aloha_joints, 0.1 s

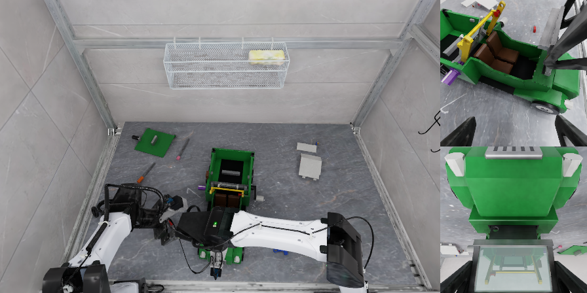R joints 74 115 98 -68 30 -100, 189 61 139, 49 -7 -87, 13 99 0, 86. L joints 3 69 35 -39 53 71, 222 184 124, 21 -79 -57, -97 -26 -1, 89. Camera -111 65 899, 63 0 -78, 0 -100 0
[0.059, 1.208, 0.613, -0.685, 0.925, 1.235, 0.95, 1.296, 2.005, 1.717, -1.190, 0.515, -1.745, 0.92]

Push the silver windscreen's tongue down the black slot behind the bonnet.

[0.059, 1.208, 0.613, -0.685, 0.925, 1.235, 0.96, 1.297, 2.024, 1.684, -1.164, 0.510, -1.733, 0.48]
